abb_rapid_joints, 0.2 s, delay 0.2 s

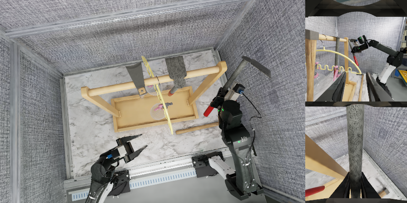R joints 6 71 95 -53 26 23, 340 -336 425, 83 -34 -43, -44 -89 -15, 22. L joints -30 51 48 25 42 -17, 187 62 458, 25 -93 28, -97 -26 2, 47. Camera 179 16 1168, 22 -4 -97, -18 -98 0
T_ROB_R: MoveAbsJ [6.1,71.4,95.3,-52.6,25.5,23.1], vmax, fine, tool0;
T_ROB_R: g_MoveTo 21.7;
T_ROB_L: MoveAbsJ [-30.4,50.7,48.3,24.6,41.8,-16.6], vmax, fine, tool0;
T_ROB_L: g_MoveTo 47.4;

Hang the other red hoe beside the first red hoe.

T_ROB_R: MoveAbsJ [20.6,61.7,100.3,-31.7,27.2,44.1], vmax, fine, tool0;
T_ROB_R: g_MoveTo 0.0;
T_ROB_L: MoveAbsJ [-31.0,51.2,48.1,20.4,41.8,-16.3], vmax, fine, tool0;
T_ROB_L: g_MoveTo 48.1;
